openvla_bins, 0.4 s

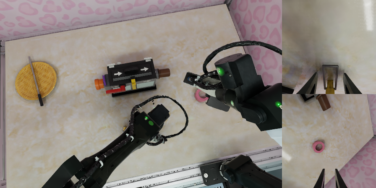R 225 -25 574, -2 -21 98, 33 -93 -19, 17. L -36 152 737, -24 20 95, -27 93 -26, 43. Camera 767, 0 -28 -96

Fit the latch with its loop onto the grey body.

128 128 128 128 128 128 43 128 128 128 127 129 130 105
